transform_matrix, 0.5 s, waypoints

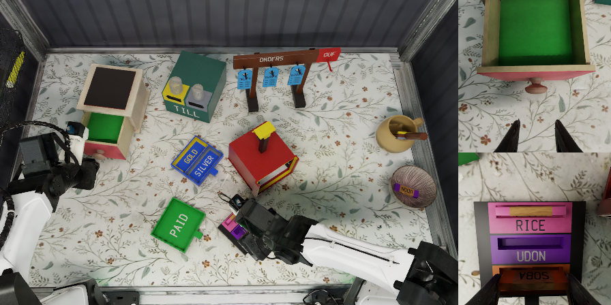R 169 -78 32, 25 22 -94, 70 -71 2, 63. L 327 342 99, 55 -9 -83, -16 -99 0, 34. Camera 1 2 928, 40 -1 -92, -1 -100 1
right matrix: 0.668 0.701 0.250 0.169 0.667 -0.713 0.215 -0.078 0.329 0.023 -0.944 0.032; gripper: 0.063
left matrix: 0.821 -0.156 0.549 0.327 -0.129 -0.988 -0.088 0.342 0.556 0.002 -0.831 0.099; gripper: 0.034

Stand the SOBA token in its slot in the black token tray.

right matrix: 0.667 0.715 0.209 0.165 0.681 -0.699 0.218 -0.077 0.302 -0.003 -0.953 0.037; gripper: 0.052
left matrix: 0.821 -0.156 0.549 0.327 -0.129 -0.988 -0.088 0.342 0.556 0.001 -0.831 0.099
